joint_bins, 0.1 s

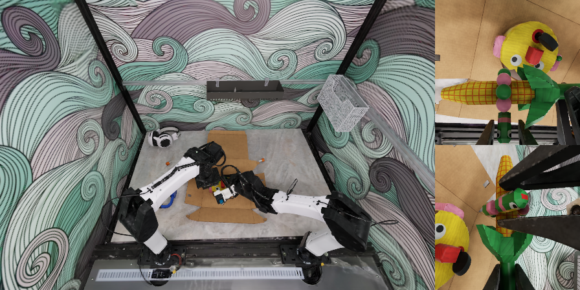R joints 52 87 43 21 5 -84, 287 38 161, 64 66 -40, 32 24 92, 14. L joints -38 92 84 -72 4 -54, 246 94 168, 9 -15 -98, 25 -95 17, 23. Camera -128 62 890, 65 0 -76, -1 -100 -1

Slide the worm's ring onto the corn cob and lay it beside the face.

128 128 128 128 126 128 0 128 128 134 122 128 128 67
